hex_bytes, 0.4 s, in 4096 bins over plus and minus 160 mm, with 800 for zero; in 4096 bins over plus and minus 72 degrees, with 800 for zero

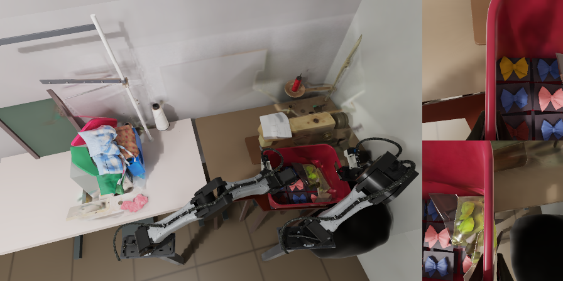R 580 1022 437, -18 84 50, 98 17 7, 12. L 233 1031 414, 9 84 54, 98 -15 8, 11. Camera 1184, -2 86 52, 100 3 0

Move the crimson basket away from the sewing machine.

8067F480280D7FF80CFFF7FA80E8017FF8027F6FFF
